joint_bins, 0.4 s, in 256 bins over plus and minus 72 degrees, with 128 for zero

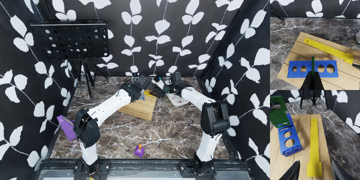R joints 15 109 83 -18 -44 -35, 448 -62 171, 32 80 -50, 93 -37 0, 59. L joints -43 103 97 -49 -30 -36, 395 62 224, 69 5 -72, 6 -100 0, 4. Camera -120 63 871, 63 0 -78, 1 -100 1

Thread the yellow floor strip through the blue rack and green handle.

128 128 129 127 128 127 165 128 128 128 128 128 128 0
